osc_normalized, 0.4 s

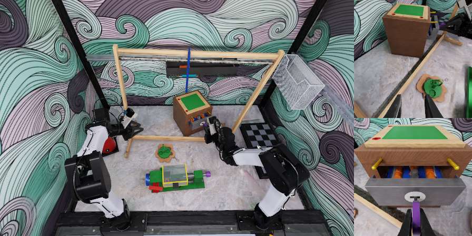R 433 -95 149, 88 39 -26, 41 -91 2, 7. L 386 256 210, 46 -77 -45, -85 -53 5, 30. Camera -128 68 888, 65 0 -76, -1 -100 0

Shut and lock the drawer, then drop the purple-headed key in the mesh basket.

[0.122, 0.052, 0.002, 0.004, 0.004, 0.001, 1.00, 0.000, 0.000, 0.000, 0.000, 0.000, 0.000, 0.36]
